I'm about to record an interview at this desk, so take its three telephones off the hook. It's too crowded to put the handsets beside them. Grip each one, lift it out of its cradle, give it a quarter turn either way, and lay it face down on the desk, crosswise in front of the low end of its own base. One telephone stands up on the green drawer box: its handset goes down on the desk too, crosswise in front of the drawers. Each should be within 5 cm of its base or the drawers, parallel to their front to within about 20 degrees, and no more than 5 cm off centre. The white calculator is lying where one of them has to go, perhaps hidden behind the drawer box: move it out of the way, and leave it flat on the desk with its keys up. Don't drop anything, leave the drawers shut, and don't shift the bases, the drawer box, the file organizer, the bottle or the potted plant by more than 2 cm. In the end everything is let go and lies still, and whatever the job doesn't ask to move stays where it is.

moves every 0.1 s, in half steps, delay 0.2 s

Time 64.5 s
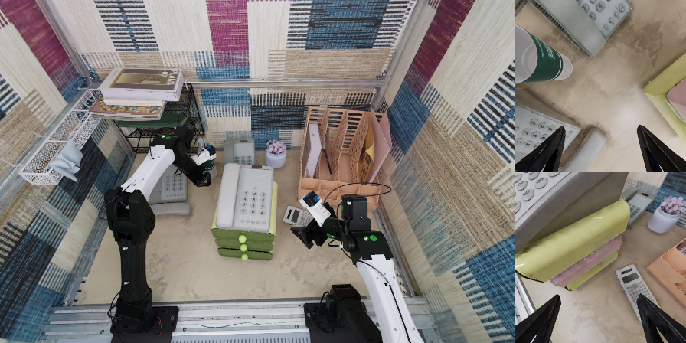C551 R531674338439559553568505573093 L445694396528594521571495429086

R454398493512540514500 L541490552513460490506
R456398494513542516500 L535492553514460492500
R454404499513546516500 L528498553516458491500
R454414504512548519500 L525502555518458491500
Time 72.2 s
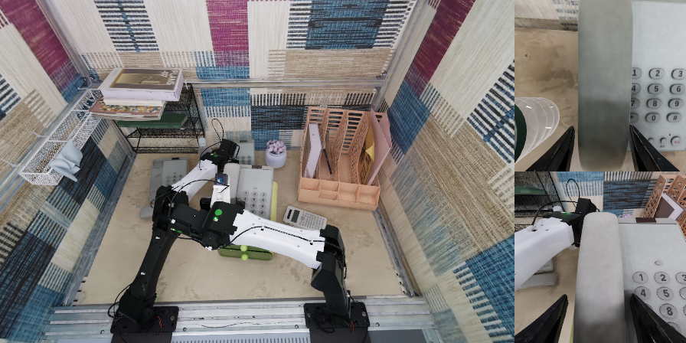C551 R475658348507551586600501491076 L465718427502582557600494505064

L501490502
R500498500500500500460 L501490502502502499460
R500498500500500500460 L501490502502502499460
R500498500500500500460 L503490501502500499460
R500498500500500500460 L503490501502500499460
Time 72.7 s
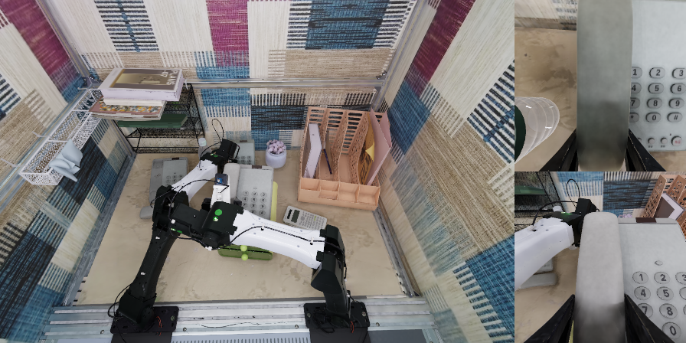C551 R475658348507551586600501491054 L465718427502582557600494505048

R500498500500500500460 L503490501502500499460
R500498500500500500460 L501490502
L501490502
L501490502
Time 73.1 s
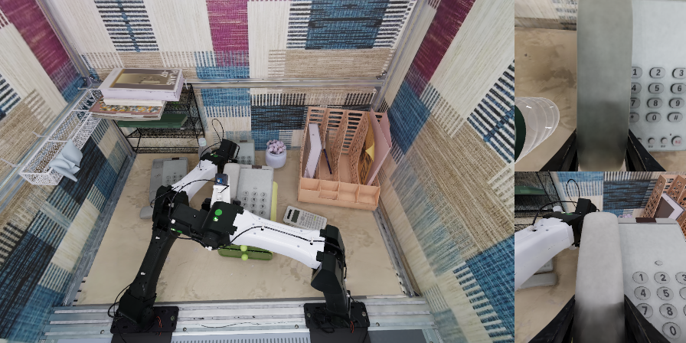C551 R475658348507551586600501491052 L465718427502582557600495505048

L501490502
L502490504
L502492504
L502492504
L500492504
L500492504
L502492504
L502492506
L502492506
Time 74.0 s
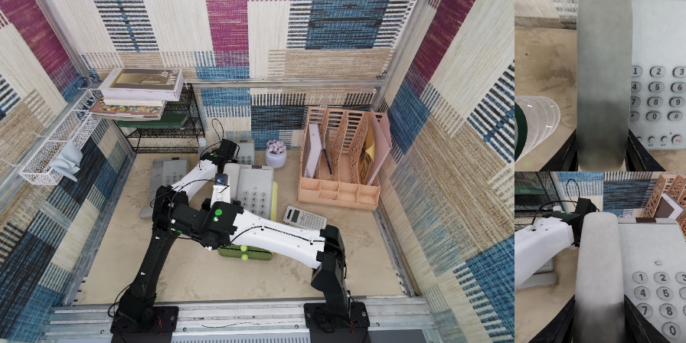C551 R475658348507551585600501491052 L465718427501582557600495505048

L502492506
L502494504
hold
hold
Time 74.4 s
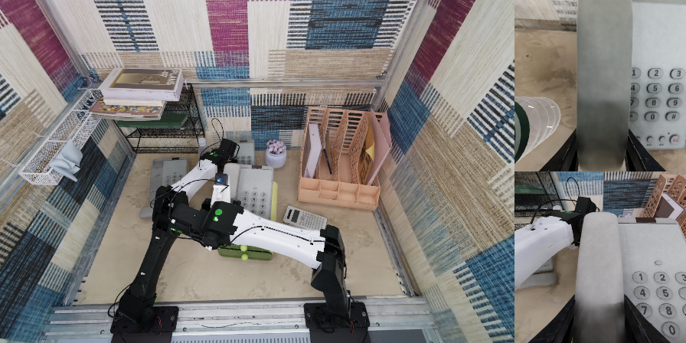C551 R475658347507552585600501491052 L465717427502582557600495505048

hold
R499486498504502500490 L501486502
R498472496509502501490 L501472502504500498490
R500460496511502500490 L500460500
R502458495514502497490 L499456498504500500490
R501456493517502495490 L500454496504500500490
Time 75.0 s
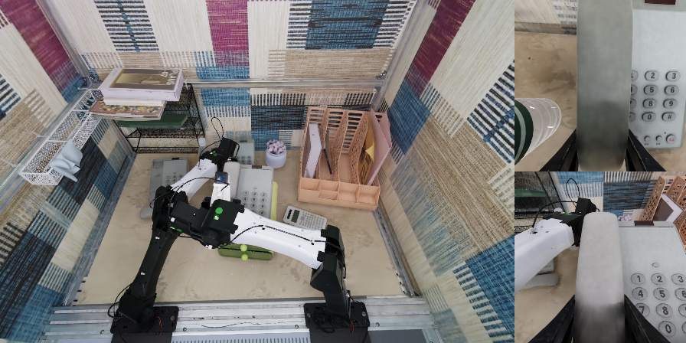C551 R475655347506551586600503491052 L466715428502581558600494505048

R501456493518502492490 L499456492505500502490
R503454492518502492490 L495466476502510504490
R502452490517502493490 L493476462498518505490
R502462469514490492490 L492492454493534505490
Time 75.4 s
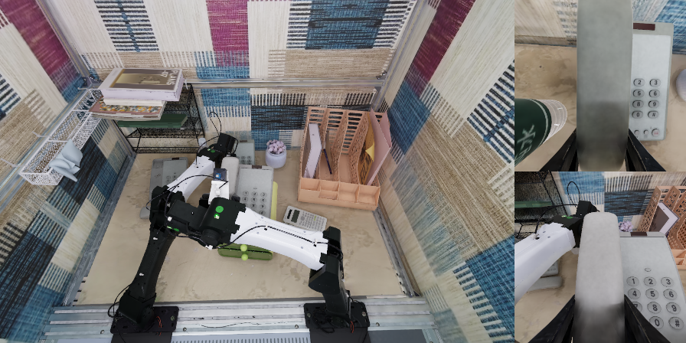C551 R475649346505548587600503492052 L465707428503579561600493505048

R503472449511476491490 L495502461493544505490
R504490427508464488490 L499514466493552503490
R507482417507456495490 L497520471493556505490
R503474440506468504490 L501522480494544502490
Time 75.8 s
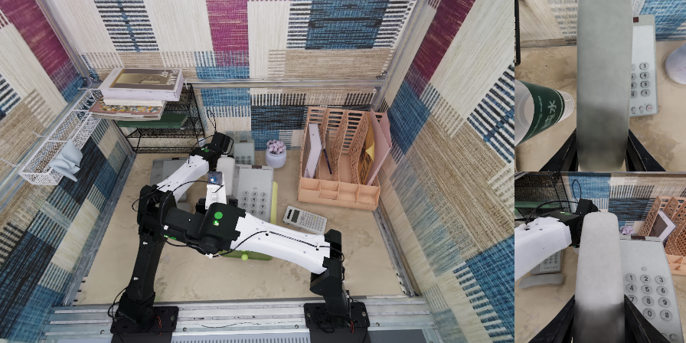C551 R474647340501546589600498500052 L464702420509581558599496491048

R495486441502466506490 L507520480494544502490
R490504435501462502490 L512518476494548502490
R490514444499466498490 L512518476494540502490
R491510437498462501490 L507520471495544504490
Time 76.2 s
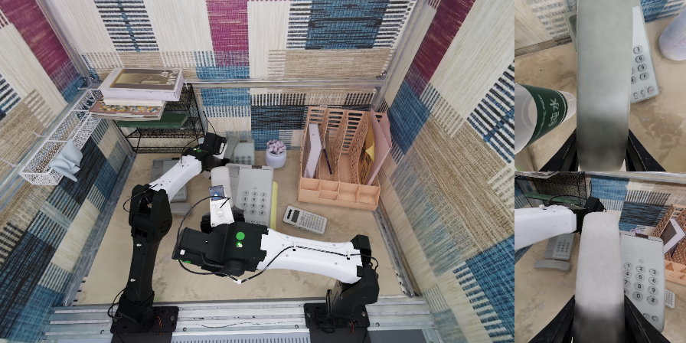C551 R476645330485545588598496519052 L461703417517582554596499471048

R491510432499460503490 L506520467493546505490
R493510442499466503490 L507524469491540504490
R492516438496462502490 L509524468492542506490
R491524437496460502490 L510526461490546508490
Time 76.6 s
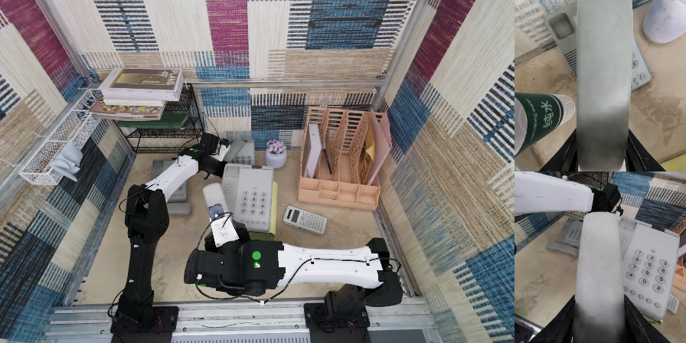C551 R476650319471548583592491538052 L462702415524583550589502454048

R495522446498466501490 L512524465490540506490
R494528444496462500490 L511522463490542506490
R495536446494460500490 L511520463490546508490
R496532454494466502490 L511516469493538505490
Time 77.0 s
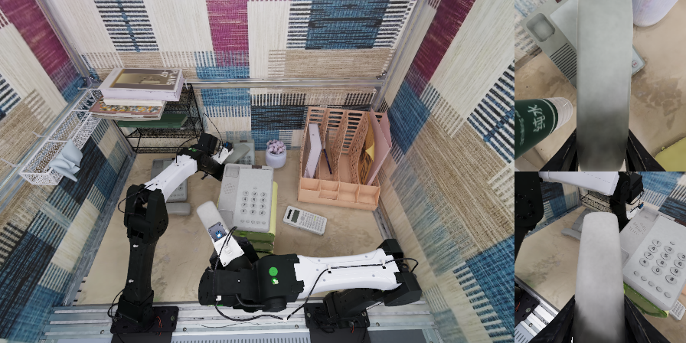C551 R477655310458551575583488554052 L462703412528585544579506439048

R499540455494464500490 L512514471493540505490
R498546458492462501490 L514516471494542507490
R499546461494464500490 L515516472493538505490
R500550468494462500490 L515520474492538506490
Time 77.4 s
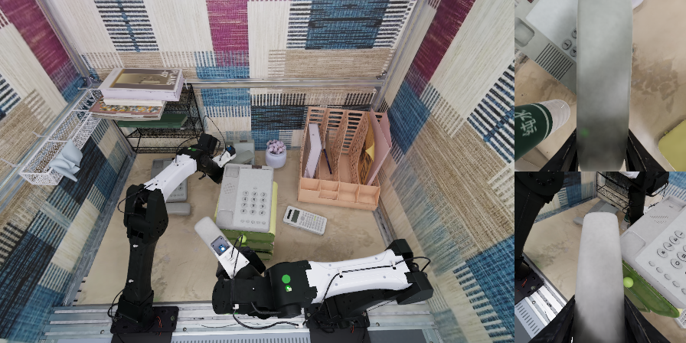C551 R479662305450555566573486567052 L462704409530587539567510426048

R497554473492462501490 L515526472490540506490
R499558477492462501490 L517530473490540506490
R501560487492464501490 L516544472488540507490
R500562494492462501490 L516558470485540511490
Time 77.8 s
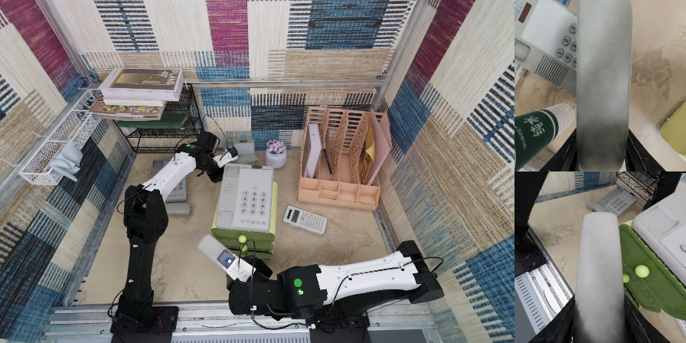C551 R483674301444562555559483579052 L463700408531588537554516417048

R501566497492462501490 L515564472483540511490
R492540492493468505490 L513566475482530508490
R488538492494466507490 L512572476482530508490
R489540500495466509490 L512572476482530509490
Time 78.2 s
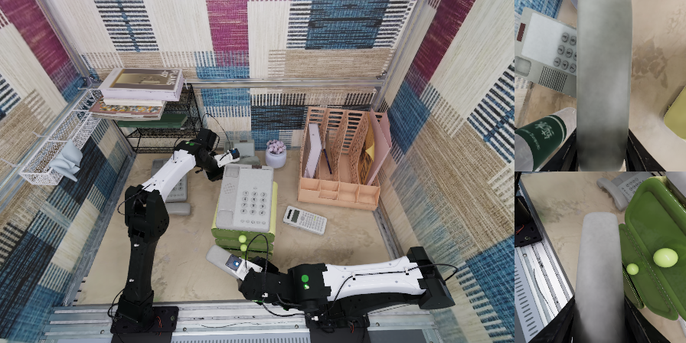C551 R488688302443569545547483586052 L463699407531588535539521410048

R499556509493464505490 L514572481485534511490
R494540502496470506490 L514568481484528509490
R487536501497468508490 L512578482484528509490
R484540504498466510490 L510586483482528509490
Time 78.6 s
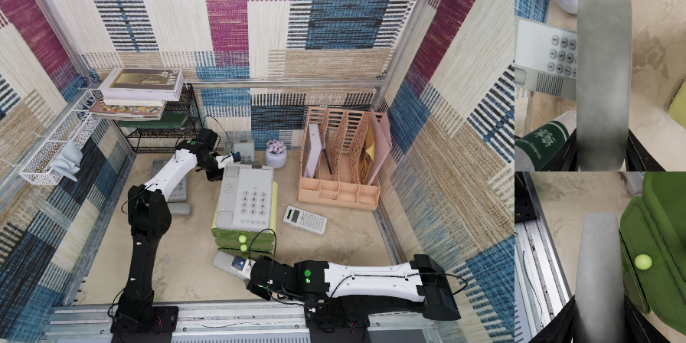C551 R492698305443574536537484591052 L463700407530590532527524407048

R493554514497466508490 L511592485483528511490
R490540506499470509490 L511588485482524509490
R482534499500470511490 L508592484483518507509
R475524497502474514490 L508592484483514505500
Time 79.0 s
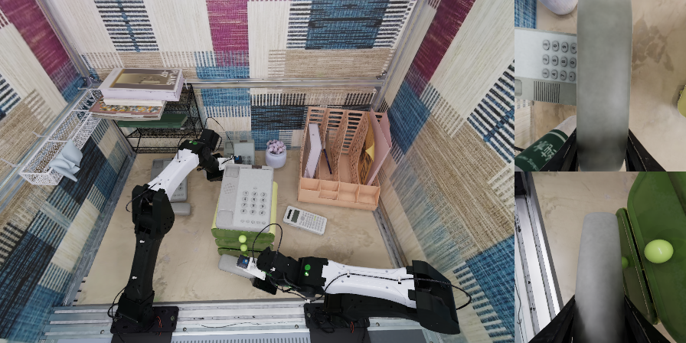C551 R495708309444578529529485595052 L463704408529591530515526405048

R477528501502478514490 L509594485484510504500
R482526503501480513490 L507600486482508503500
R478512500502482514490 L508602484482508503500
R476506499502484516490 L507602484481506501500
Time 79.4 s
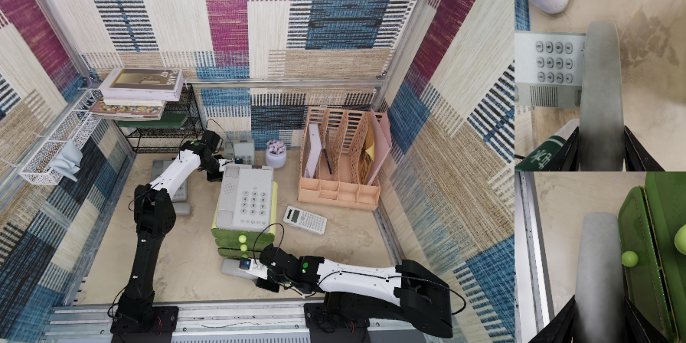C551 R496716310444579524521486597052 L463706409529591529510528404047

R474504495501486517490 L507602484479504502500
R479508496500490515490 L507598484481502501500
R481510495499490513490 L507594484481502501500
R484512493500490511490 L505590485483502501500
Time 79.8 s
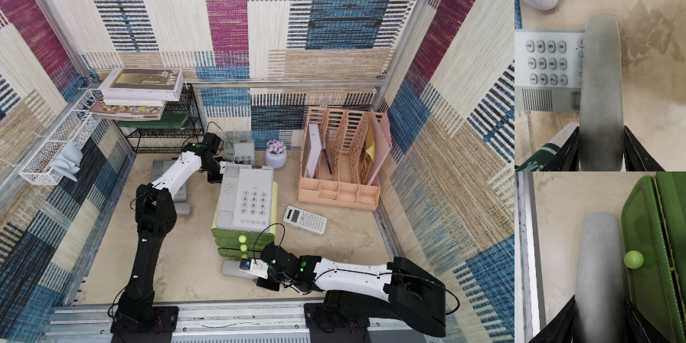C551 R496719311442579522517486597052 L463709409528592528507528404047

R489516494499492509490 L505592485481502501500
R494516492499492507490 L505592485481502501500
R496514491499492507490 L504590483481502501500
R499512487498492505490 L504584483483500501500
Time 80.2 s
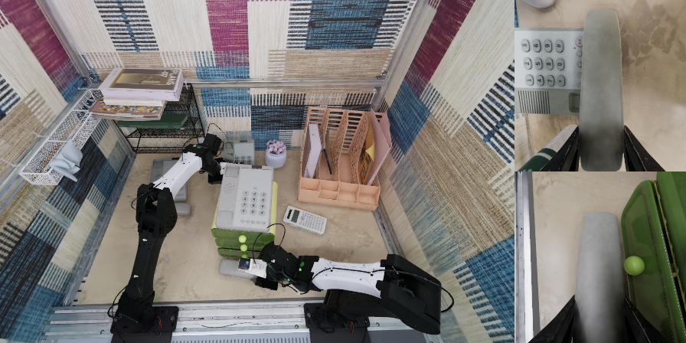C551 R494720312440577522517485597052 L463711409528592528507528404047

R499512487497494503490 L503578481483500501500
R501512487497494503490 L503578481482500499500
R501510487497494503490 L503574481480500499500
R501510487496494502490 L502570480481500501500
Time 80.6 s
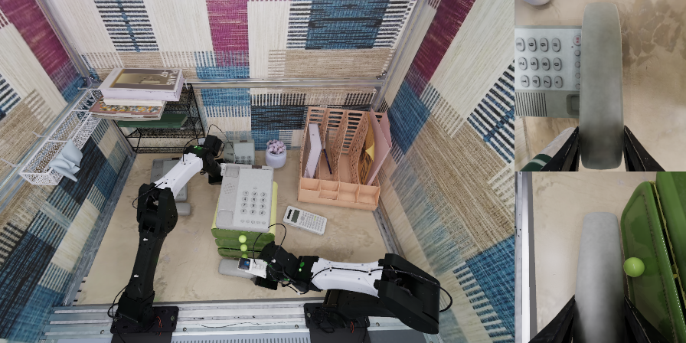C551 R494720313439576522517485597052 L464713410528592528507528404047

R502508488496494500490 L504556479483500501500
R502506490 L503526481488502498500
R503506492 L502510484493502499500
R502506495 L502510484493502499500
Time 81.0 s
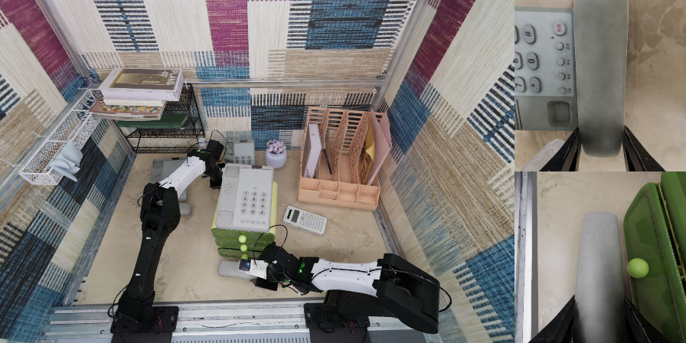C551 R494720312437575521515486598052 L464721409527593524507523403047

R503504497 L500510485493502499500
R504504498 L500510485494502500500
R504504498 L501508487494500500500
R504504498 L501508487
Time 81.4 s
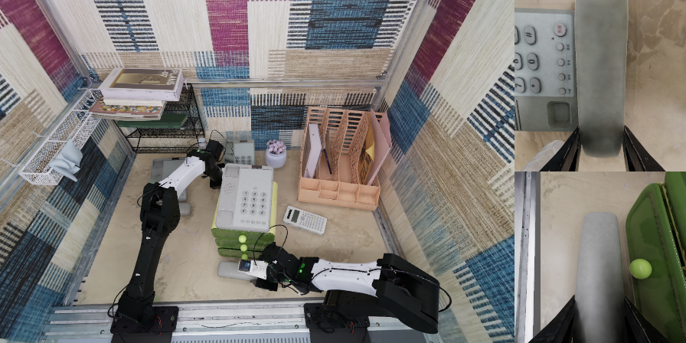C551 R493721311437575520514486598052 L464721409529593524507523403047

R504504498 L501508487
R504504500 L501508487
R504504500 L500508489
R504504498 L501506487494502502500
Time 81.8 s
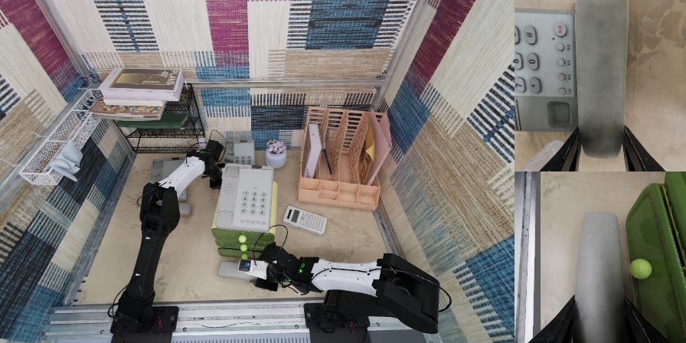C551 R493721311437575520514486598052 L464721409529593524507523403047

R504504498 L501506487494502502500
R504504498 L500506489
R504504500 L500506489494502502500
R504504498 L501508487494502502500
R504504498 L500506489
L500506489
L500506489
L500506494
L498504501
L497504503
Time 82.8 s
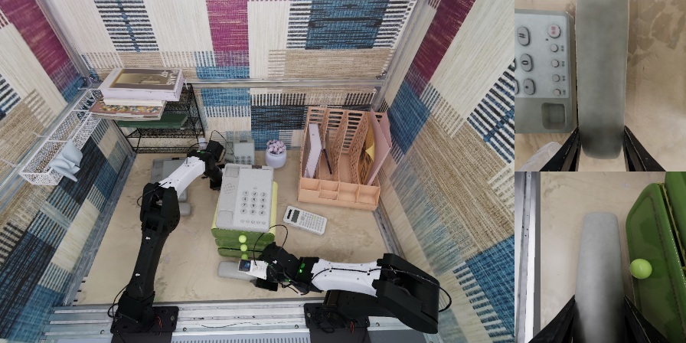C551 R493721311437575520514486598052 L464721408529593522507520402047

L498504505
L496504506
L498502505
L498502505
L498502505
L498502505
L498502505
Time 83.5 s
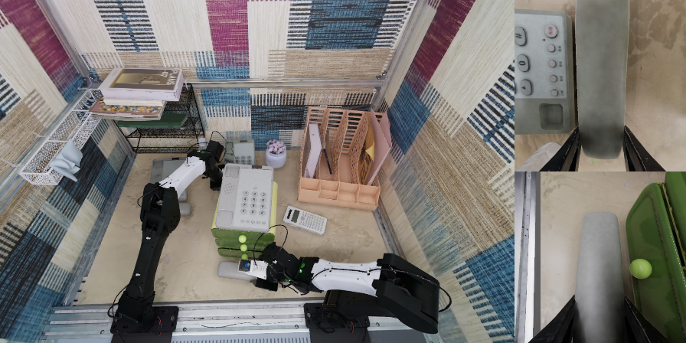C551 R493721311437575520514486598052 L464721407529593521506520402047

L498502505
R501500502500500500524 L498502505503500501520
R501500502500500500524 L498502505503500501520
R500500500501500502521 L499492509504498500512
R486482508506500510500 L501470517511498495500
R480478510507500512500 L502470516511498495500
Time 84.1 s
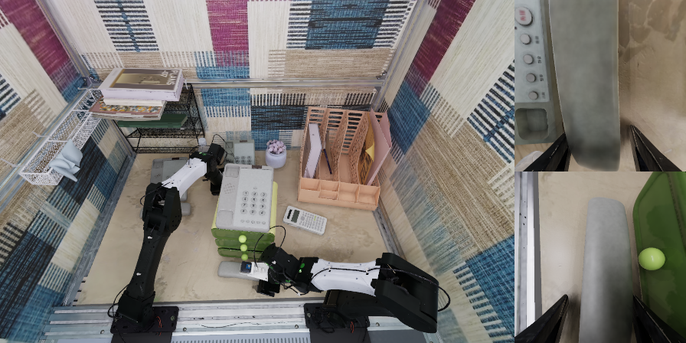C551 R496724310441579517513489598074 L464725405527595517506516401066

R479476511507500512500 L502472514509498496500
R485466511507500512500 L499460513509498496500
R490458508506502510500 L498446512507498497500
R497452503503500507500 L498432510507498497500
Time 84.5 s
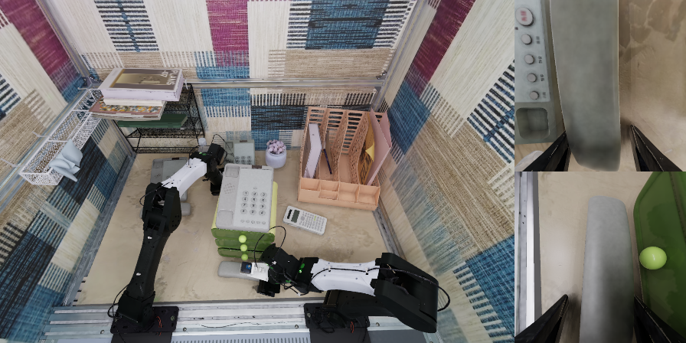C551 R496723310440578518513488598074 L464725405527595517506516402067

R504456500 L496420510509498496500
R509456496 L493408505508500492500
R514454492 L490398498504500490500
R531454476 L491398484497502477513
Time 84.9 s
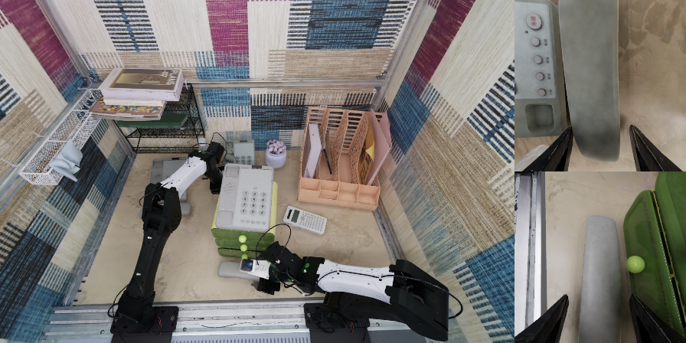C551 R495717311436574520514486598074 L464723405527595517506516401067

R545456462 L491404473491502467513
R542474465498500494500 L493422477492502469507
R545480473494502492517 L496434474490502470514
R547486483494504490517 L502446469488504470514
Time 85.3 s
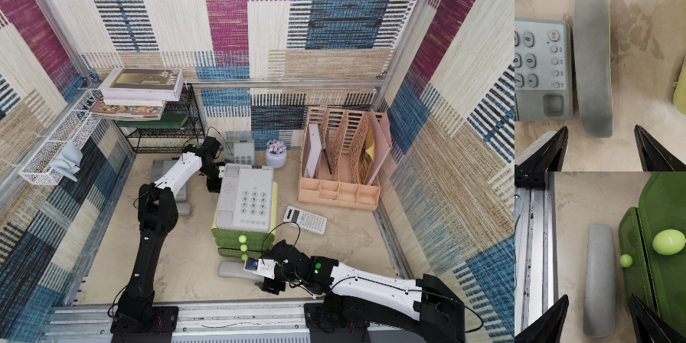C551 R499708308434572521514485598074 L462713403533593515507513401079

R549482486494504492509 L503450466488504470507
R539476490496504495500 L503448471491504473500
R533478491496502495500 L500444478495502476500
R526482489496498495500 L502444484497502477500
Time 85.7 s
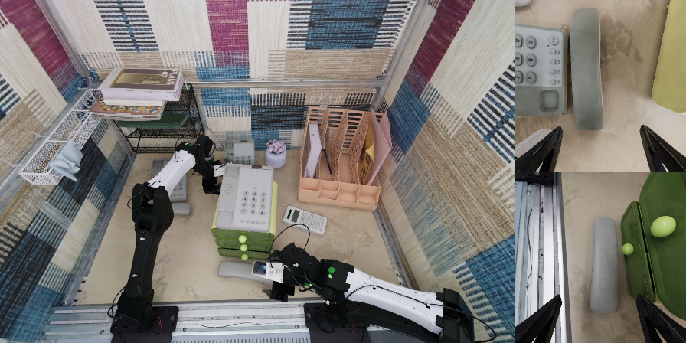C551 R505706305436574521514485598091 L461711400542591508507505400093

R524486490496498495500 L503448486498502479500
R520484490 L503452486499502481500
R517482489 L501452487499502481500
R515478489 L501452487499502483500
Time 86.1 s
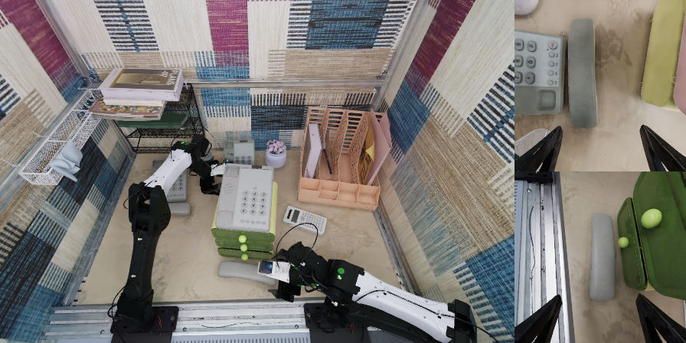C551 R509704305437574522516485598091 L461708398547588505507501400093

R513478490 L500450489499502483500
R510482492 L501454491500502485500
R503486492 L501456493501502487500
R501488493 L503458497502500488500
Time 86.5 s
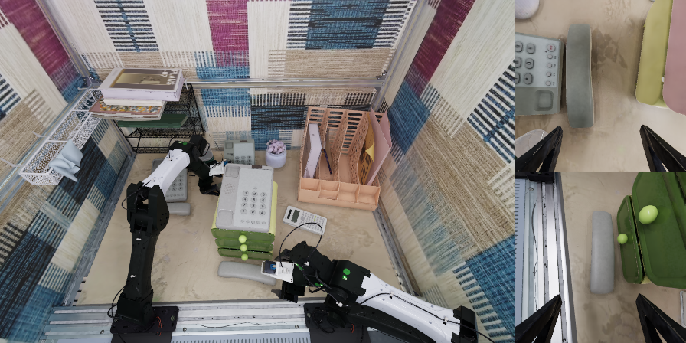C551 R512702304437575522516485598091 L460707396550586502507499400093

R498486494 L504458498504500490500
R498486494 L503458501504500490500
R498486494 L503458501504500490500
R498488496 L503462501505500491500
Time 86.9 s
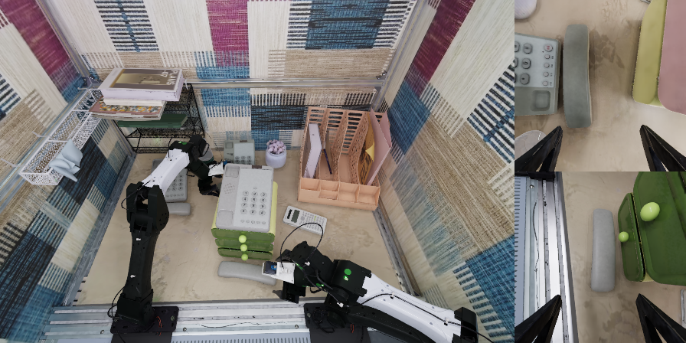C551 R512702304438576521515485598091 L460707395551586501507497400093

R498494496 L502468504506500493500
L502480504505500496500
L502492504
hold
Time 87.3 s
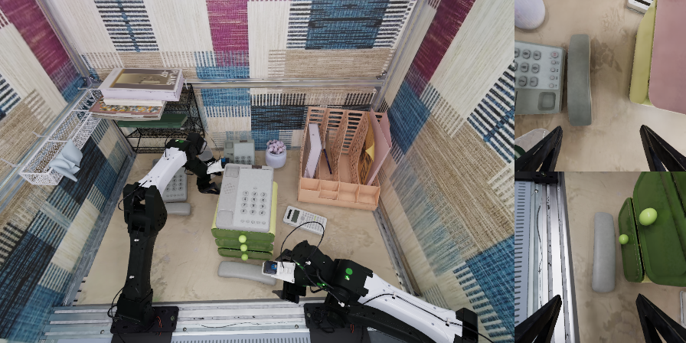C551 R512701303437575520514486598091 L460702395555584503507499400093

L498506501
L500508500
L500508500
L500508500
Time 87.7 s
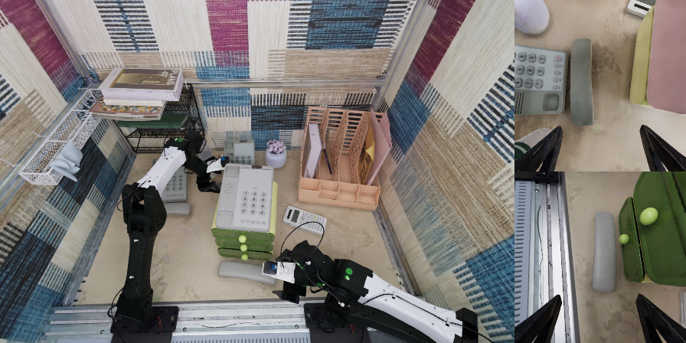C551 R512701303437575520514486598091 L461701396555583503507500400093

L500508500
L500508500
L500508500
L500508500
L500508500
L498508501
L498508501
L500508500
L500508500
L499508498
L499508498
L499506498
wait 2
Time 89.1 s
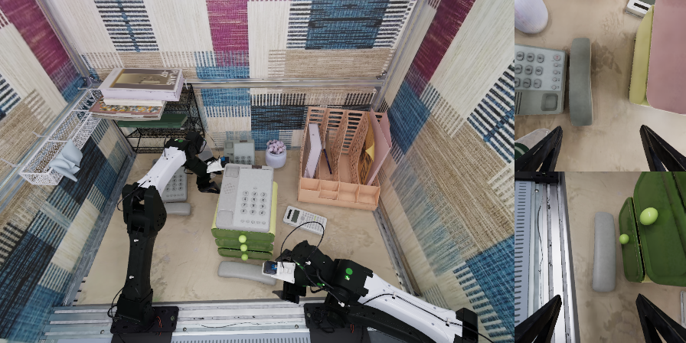C551 R512701303437575520514486598091 L461701395555583503507499400093

done
